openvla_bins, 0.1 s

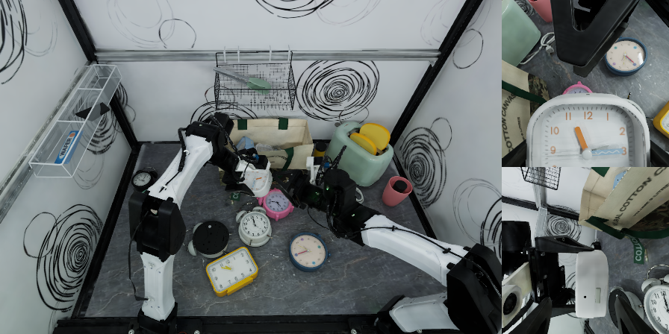R 83 41 784, -77 -33 55, 33 53 78, 63. L 12 38 818, 70 50 51, -29 85 -43, 91. Camera 886, 0 -64 -77

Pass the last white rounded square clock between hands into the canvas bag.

128 128 129 128 128 128 174 128 128 128 128 128 128 205
